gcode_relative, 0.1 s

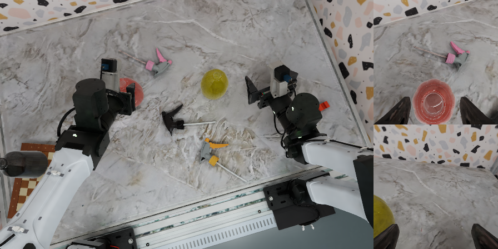R 357 -286 96, 96 8 -27, 10 -99 6, 92. L 424 115 125, 70 -32 -64, -41 -91 0, 60. Camera 155 0 764, 17 -4 -98, -27 -96 0

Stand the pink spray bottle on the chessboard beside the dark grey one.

T2 G91 G1 X0.3 Y-0.1 Z-0.6
